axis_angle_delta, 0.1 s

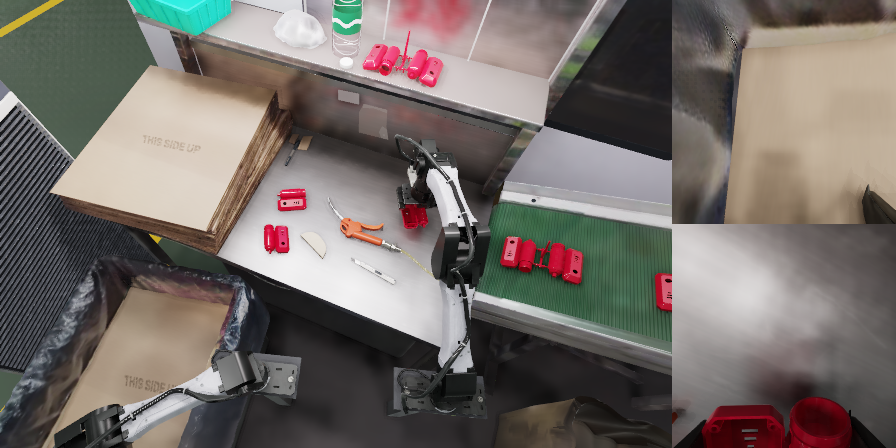R 512 -156 64, 16 3 -99, 17 -99 0, 73. L -224 718 -248, 2 77 -64, 99 -12 -10, 92. Camera -106 35 962, 51 4 -86, 9 -100 2

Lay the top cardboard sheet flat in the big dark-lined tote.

right position: -0.6 0.5 0.8; rotation: 0.71 0.08 -0.70 7.4; gripper: 6.0
left position: 0.4 0.0 1.6; rotation: 0.12 -0.61 0.78 0.3
